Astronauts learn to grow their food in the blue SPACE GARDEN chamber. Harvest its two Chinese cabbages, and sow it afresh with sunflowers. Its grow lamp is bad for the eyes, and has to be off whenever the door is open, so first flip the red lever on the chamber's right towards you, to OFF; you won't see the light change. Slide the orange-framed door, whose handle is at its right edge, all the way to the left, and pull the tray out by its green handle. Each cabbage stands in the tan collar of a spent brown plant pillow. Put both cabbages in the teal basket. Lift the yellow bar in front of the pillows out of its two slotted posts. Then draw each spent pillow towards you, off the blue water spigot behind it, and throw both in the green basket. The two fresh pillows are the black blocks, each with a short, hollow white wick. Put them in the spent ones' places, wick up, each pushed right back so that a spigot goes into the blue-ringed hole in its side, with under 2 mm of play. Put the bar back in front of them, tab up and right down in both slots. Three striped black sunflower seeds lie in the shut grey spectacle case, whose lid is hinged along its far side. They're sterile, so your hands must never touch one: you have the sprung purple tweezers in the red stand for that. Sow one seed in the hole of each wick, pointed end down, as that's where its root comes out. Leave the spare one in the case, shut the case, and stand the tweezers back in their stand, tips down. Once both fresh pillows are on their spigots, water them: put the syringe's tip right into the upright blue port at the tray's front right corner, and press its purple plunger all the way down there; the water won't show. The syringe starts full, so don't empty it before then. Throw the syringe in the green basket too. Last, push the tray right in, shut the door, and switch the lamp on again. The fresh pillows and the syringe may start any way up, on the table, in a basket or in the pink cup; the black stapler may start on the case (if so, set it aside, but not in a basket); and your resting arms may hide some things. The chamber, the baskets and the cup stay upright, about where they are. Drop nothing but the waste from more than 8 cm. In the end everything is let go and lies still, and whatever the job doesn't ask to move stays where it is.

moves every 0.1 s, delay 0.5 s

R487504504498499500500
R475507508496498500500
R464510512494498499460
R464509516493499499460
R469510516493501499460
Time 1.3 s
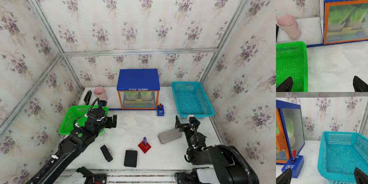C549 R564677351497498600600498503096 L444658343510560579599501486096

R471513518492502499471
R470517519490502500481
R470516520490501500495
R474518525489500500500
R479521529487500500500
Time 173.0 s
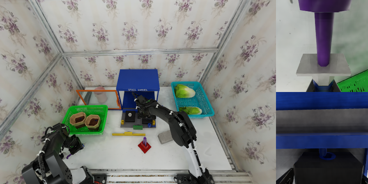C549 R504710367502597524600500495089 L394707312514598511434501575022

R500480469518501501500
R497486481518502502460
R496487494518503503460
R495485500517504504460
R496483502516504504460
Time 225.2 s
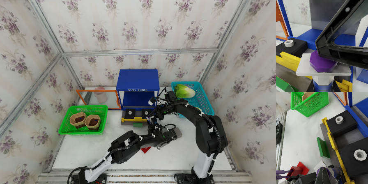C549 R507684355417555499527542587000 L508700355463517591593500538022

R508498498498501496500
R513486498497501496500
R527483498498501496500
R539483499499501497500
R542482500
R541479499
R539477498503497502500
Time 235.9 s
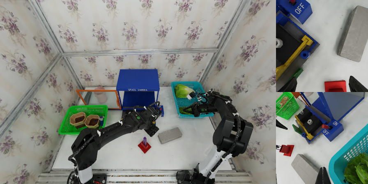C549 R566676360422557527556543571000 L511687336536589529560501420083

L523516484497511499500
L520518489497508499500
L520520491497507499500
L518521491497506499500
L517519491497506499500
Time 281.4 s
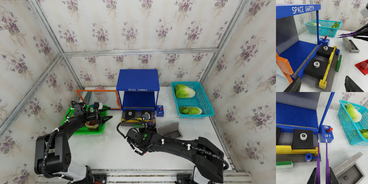C549 R510677337529548583594468486017 L444670355593517532533499406070

R510494488481475493500
R510495488481475493500
R510495487481474493500
R509494487482474494500
R507492488482474495500
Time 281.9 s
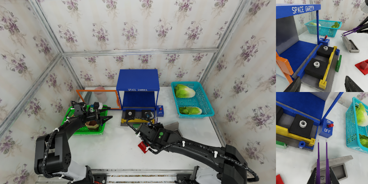C549 R517674334517563576589458515017 L444670355593517532533499406070

R505489489483474496500
R503487490484474497500
R503488489484473497500
R503489489484473497500
R503490490484474498500
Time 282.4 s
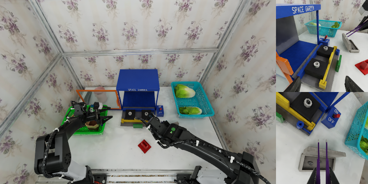C549 R526674331511578561575453546017 L444670355593517532533499406070

R503492491484474497500
R503495492483474496500
R503498493482474496500
R503498493482474496500
R502498494483474497500
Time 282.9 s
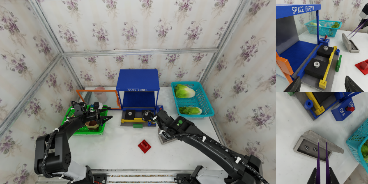C549 R532673328508589545555458573017 L444670355593517532533499406070

R502499494483474497500
R500502497483475497500
R499505499483476497500
R497510502484477498500
R496514505485478498500
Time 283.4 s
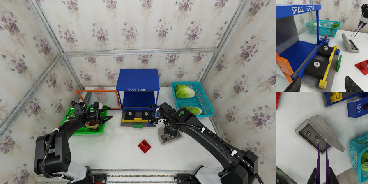C549 R537674327511596526530472591017 L444670355593517532533499406070

R496516503488483501500
R495515502492488503500
R494512501496492505500
R493508500498495506500
R493509500498497507500
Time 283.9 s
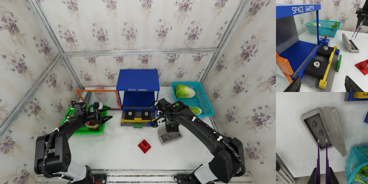C549 R540679329519598509502491600017 L444670355593517532533499406070

R493509500499498507500
R494509500499499507500
R493509500499499507500
R493508501499499507500
R493509500499499507500
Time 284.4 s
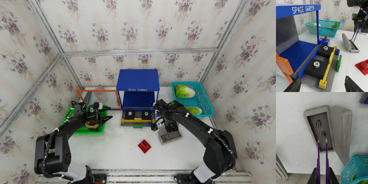C549 R541684330522597502490500599017 L444670355593517532533499406070

R493508500499499507500
R493505500499500507500
R492502500499500507500
R492501500499500507500
R492501499499500507500
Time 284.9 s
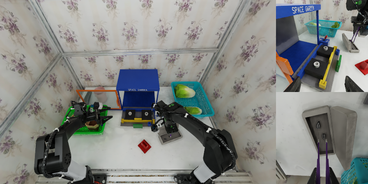C549 R541688330522597502489500599017 L444670355593517532533499406070

R492500499499500506500
R493500498499499506500
R495499498499499504500
R497499499500500503500
R499498499
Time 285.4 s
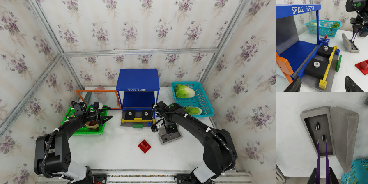C549 R541690330522598503489500599017 L444670355593517532533499406070

R500498500
R500497500
R500497500
R500497500
R501497500
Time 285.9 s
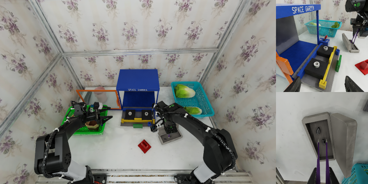C549 R539690330517598501489501599017 L444670355593517532533499406070

hold
hold
hold
hold
R503502501500500498500
R505504502501500496500
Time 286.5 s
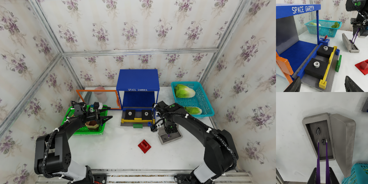C549 R539690330516599502489500599017 L444670355593517532533499406070

R507506503502500495500
R507507503502500494500
R505505504502500496500
R503503504502500497500
R501504503
R501506502
R501505502
R501504502
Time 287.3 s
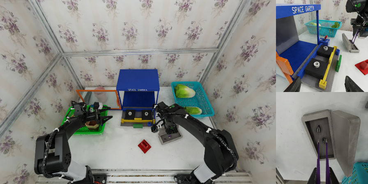C549 R541691330519598503489500599017 L444670355593517532533499406070

R500503502
R500503502
R500503501
R500502501
R501502501
